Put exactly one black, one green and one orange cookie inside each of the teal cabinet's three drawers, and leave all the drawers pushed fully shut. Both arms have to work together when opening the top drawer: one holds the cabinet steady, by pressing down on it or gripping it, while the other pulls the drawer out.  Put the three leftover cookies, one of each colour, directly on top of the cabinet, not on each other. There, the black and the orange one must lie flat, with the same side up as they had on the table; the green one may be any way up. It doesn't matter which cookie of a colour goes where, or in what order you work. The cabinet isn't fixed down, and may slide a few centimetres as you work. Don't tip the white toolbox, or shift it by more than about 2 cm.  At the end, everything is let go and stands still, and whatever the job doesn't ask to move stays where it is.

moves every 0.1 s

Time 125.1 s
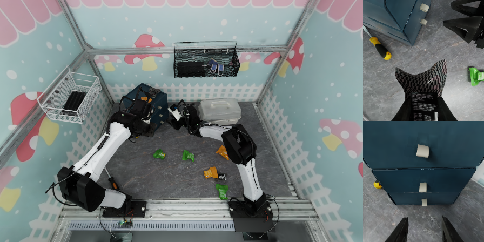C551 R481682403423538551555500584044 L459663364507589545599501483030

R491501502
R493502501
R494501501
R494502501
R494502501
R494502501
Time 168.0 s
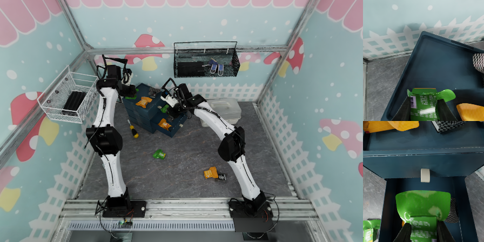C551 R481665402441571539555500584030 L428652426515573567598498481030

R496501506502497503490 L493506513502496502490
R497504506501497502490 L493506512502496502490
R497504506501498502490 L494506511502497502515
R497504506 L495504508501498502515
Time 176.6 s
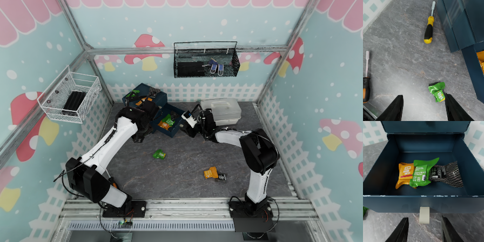C551 R502685389424546546552500585043 L447663359469588535576501565056

R499498500
hold
R500498500
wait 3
R494500504
R488501508
R482502513
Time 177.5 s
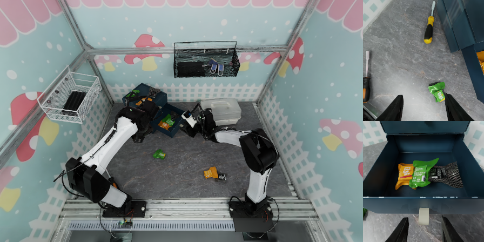C551 R502685391424546546552500585043 L447663359469588535576501565056

R477503516
R469503519
R463502522
R465502521
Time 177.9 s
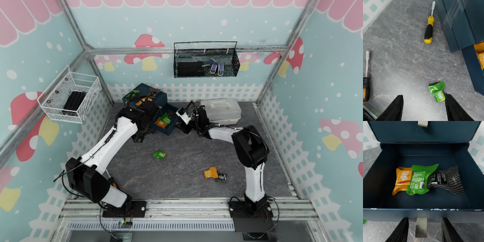C551 R493685397423545546551500586043 L447663359469588535576501565056

R464503521
R464504521
R465505520
R464506520
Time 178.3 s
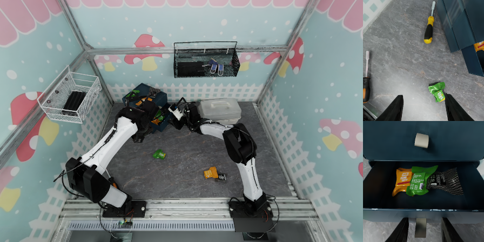C551 R482684404423544546551499586043 L447663359469588535576501565056

R463507520498502498500
R465507519498502498500
R469508515498502498500
R474509512498501497500
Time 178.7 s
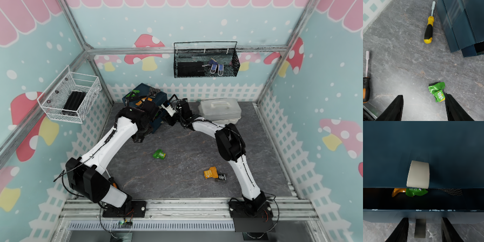C551 R471684410423543547552499585043 L447663359469588535576501565056

R479509510498501497500
R482510507498501497500
R485511505497501497500
R486510504497501497500
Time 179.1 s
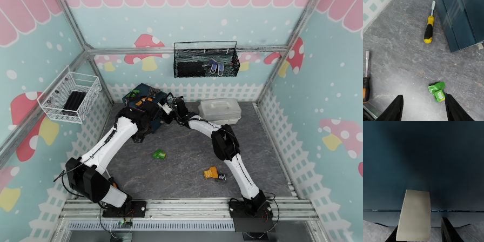C551 R467683414423544547552499585043 L447663359469589534576501565056

R490511502498501498500
R492511499
R493510497
R493510497
R506511490
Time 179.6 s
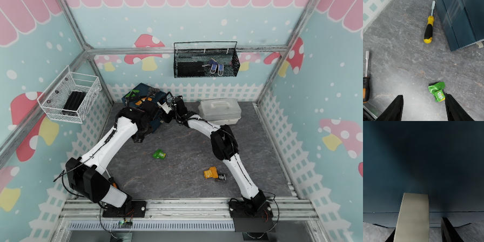C551 R466684415424544547552500585043 L447663359469589534576501565056

R519510482
R521508481
R521495487503500502500
R519495494506500504500
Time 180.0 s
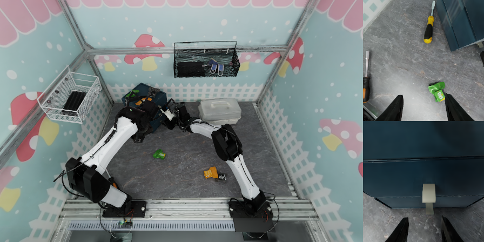C551 R472694407426550544552503585043 L447663359469589534576501565056

R519499494506500505500
R514494499507500505500
R510487502508500505500
R506481504508500506500
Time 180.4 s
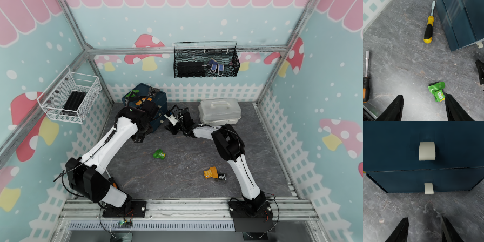C551 R477702405426550545553503585043 L447663359469589534576501565056

R505482502508499505500
R505484502507499505500
R505484502506499504500
R505484503506500504500
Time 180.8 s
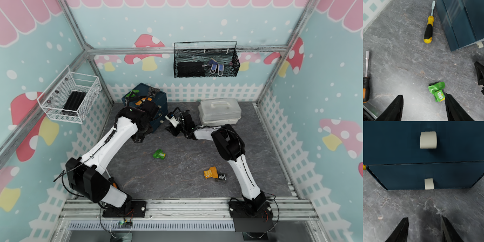C551 R478704404425547546553502585043 L447663359469589534576501565056

R505485503505500503500
R505487502505500503500
R505488502504499503500
R505487503504499503500
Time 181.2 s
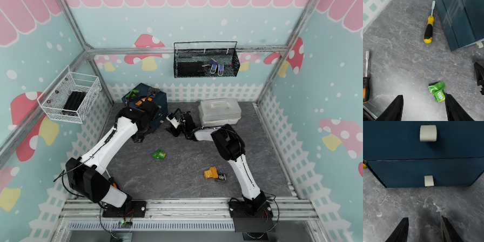C551 R479705404424546546553502585043 L447663359469589534576501565056

R504485503504500502500
R503485503504500502500
R502486502503500501500
R503485503503500501500
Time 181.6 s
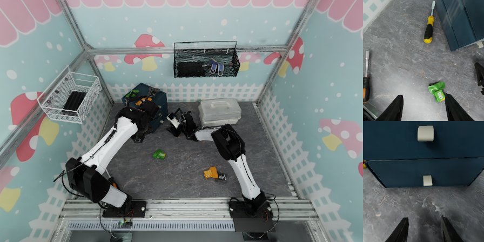C551 R479705404424545546553502585043 L447663359469589534576501565056

R502485503503500501500
R502486502503500501500
R502487502503500501500
R501492501
